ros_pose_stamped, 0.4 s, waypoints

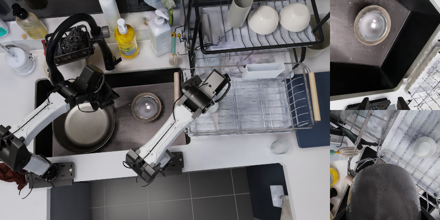R 213 -389 460, 45 -7 -89, -81 -45 -38, 72. L 254 -75 339, 7 -50 -86, 44 -76 48, 32. Camera -105 -261 1447, 26 -1 -97, -9 -100 -2
right_pose: {position: {x: 0.2126, y: -0.3889, z: 0.4598}, orientation: {x: -0.822, y: 0.518, z: -0.216, w: 0.096}}
right_gripper: {position: 0.0722}
left_pose: {position: {x: 0.2539, y: -0.0747, z: 0.3394}, orientation: {x: 0.938, y: 0.226, z: -0.026, w: 0.263}}
left_gripper: {position: 0.0322}

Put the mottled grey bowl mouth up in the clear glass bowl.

right_pose: {position: {x: 0.2419, y: -0.2900, z: 0.5059}, orientation: {x: -0.805, y: 0.369, z: -0.376, w: 0.272}}
right_gripper: {position: 0.0315}
left_pose: {position: {x: 0.2308, y: -0.0301, z: 0.4598}, orientation: {x: 0.906, y: 0.168, z: -0.087, w: 0.380}}
left_gripper: {position: 0.0427}
